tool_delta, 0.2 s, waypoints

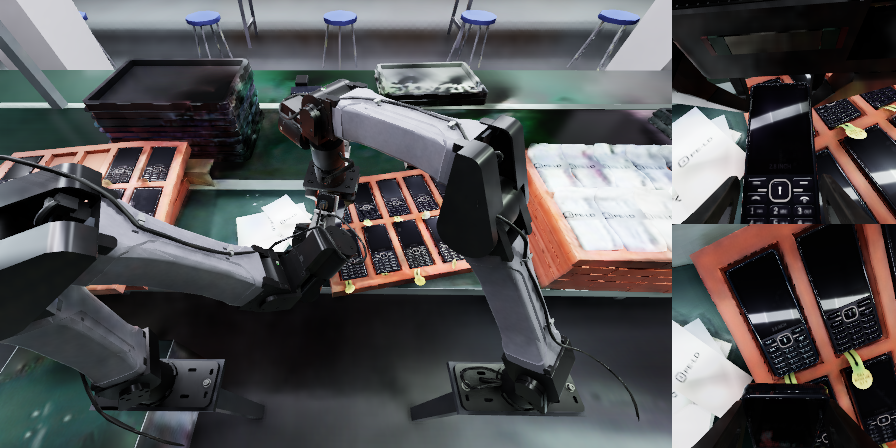R -5 454 420, 6 98 20, 98 -2 -21, 55. L -21 474 351, 18 42 89, 97 6 -22, 60. Camera 557, 0 79 61, 100 1 0

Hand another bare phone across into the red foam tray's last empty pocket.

R499500502500500500494 L499499496500500501524
